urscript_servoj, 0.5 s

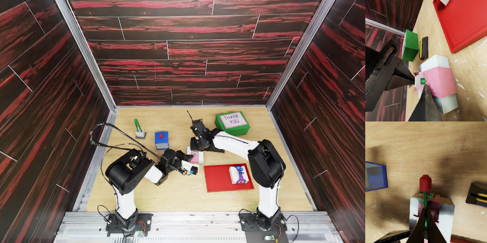R joints 39 113 81 -33 0 39, 362 -11 61, 34 27 -90, 4 -96 -27, 5. L joints -38 106 29 56 15 76, 309 10 54, 55 -76 -36, -48 7 -87, 0. Camera -123 50 883, 64 1 -77, 0 -100 -1
servoj([0.6767, 1.9683, 1.4198, -0.5757, 0.0084, 0.6794]) # right
rq_move(240) # right
servoj([-0.6676, 1.8514, 0.5008, 0.9717, 0.2590, 1.3195]) # left
rq_move(255) # left

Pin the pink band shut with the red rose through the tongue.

servoj([0.6799, 1.9655, 1.4191, -0.5965, -0.0024, 0.6804]) # right
rq_move(252) # right
servoj([-0.6631, 1.8640, 0.5143, 0.9781, 0.2616, 1.3273]) # left
